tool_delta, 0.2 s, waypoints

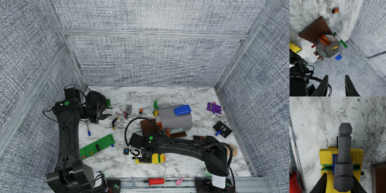R 10 834 235, -17 98 3, 0 -3 100, 37. L -159 601 384, 70 58 42, 0 -59 81, 28. Camera 900, 2 78 63, 100 -3 0

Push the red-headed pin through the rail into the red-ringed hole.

R507502461498505500501 L500500500500500500500
